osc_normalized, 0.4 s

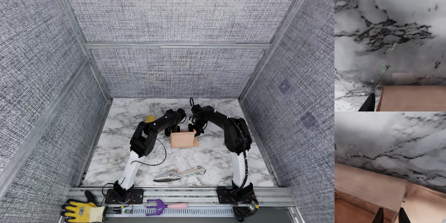R 353 -89 30, -17 35 -92, 6 -93 -36, 18. L 364 41 16, 5 4 -100, 1 -100 -4, 40. Camera -124 72 881, 64 0 -77, 0 -100 0

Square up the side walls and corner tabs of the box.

[0.002, 0.007, 0.000, 0.006, 0.002, 0.000, 0.64, 0.000, 0.000, 0.000, 0.000, 0.000, 0.000, 0.14]
